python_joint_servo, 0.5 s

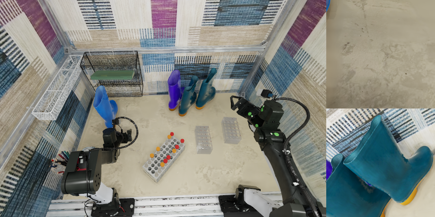R joints -9 60 55 -9 -16 31, 376 -314 325, 96 12 -26, -4 -83 -55, 93. L joints 3 90 25 36 8 -2, 390 302 68, 87 -9 -49, -6 -99 9, 93. Camera -107 58 887, 63 -1 -78, -3 -100 -1
right.servo_j([-0.160, 1.056, 0.964, -0.157, -0.273, 0.545])
right.gripper.move(0.093)
left.servo_j([0.049, 1.568, 0.437, 0.631, 0.142, -0.028])
left.gripper.move(0.093)

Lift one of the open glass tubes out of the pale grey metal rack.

right.servo_j([-0.178, 0.998, 1.032, -0.433, -0.326, 0.381])
right.gripper.move(0.051)
left.servo_j([0.048, 1.378, 0.530, 0.315, 0.141, -0.028])
